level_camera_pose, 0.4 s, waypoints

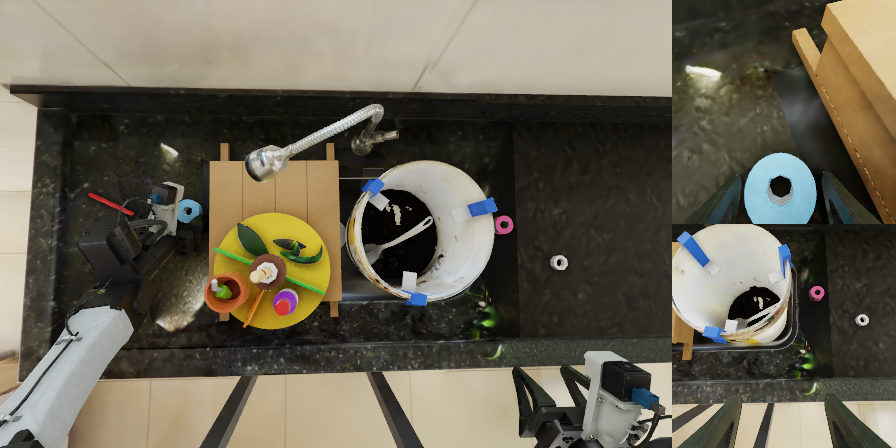R 312 431 -168, 0 82 57, 100 0 0, 68. L -262 674 80, 22 71 67, 95 0 -31, 65. Camera 692, 6 99 8, 100 -6 0
R578608208500582557600500500068 L434668270522571567595500469065

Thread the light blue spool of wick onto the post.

L434669270521572566595500470061
